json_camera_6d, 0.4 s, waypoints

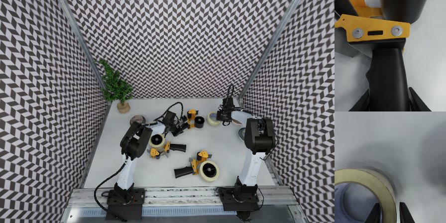R 406 50 1032, 11 20 97, 98 16 -14, 27. L 95 129 996, 61 21 76, 46 69 -56, 48. Camera 881, -1 -63 -78
{"right": {"position": [0.406, 0.050, 1.032], "rotation": [0.179, -0.968, 0.176, 0.978, 0.155, -0.139], "gripper": 0.027}, "left": {"position": [0.095, 0.129, 0.996], "rotation": [0.643, -0.695, -0.321, 0.463, 0.687, -0.560], "gripper": 0.048}}

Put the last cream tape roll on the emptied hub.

{"right": {"position": [0.406, 0.041, 1.021], "rotation": [0.178, -0.969, 0.173, 0.978, 0.155, -0.137], "gripper": 0.000}, "left": {"position": [0.095, 0.129, 0.996], "rotation": [0.644, -0.694, -0.322, 0.463, 0.688, -0.559], "gripper": 0.037}}
